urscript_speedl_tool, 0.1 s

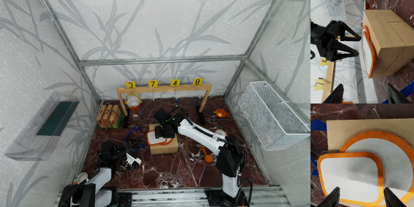R 18 734 368, -24 95 19, 97 23 11, 63. L -117 733 313, 84 15 51, -13 99 -8, 65. Camera 869, -2 76 65, 100 3 0

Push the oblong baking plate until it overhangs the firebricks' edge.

speedl(in_tool([-0.006, 0.008, 0.019, 0.00, 0.00, 0.00]), a=5) # right
rq_move(76) # right
speedl(in_tool([0.000, 0.000, 0.000, 0.00, 0.00, 0.00]), a=5) # left
rq_move(71) # left
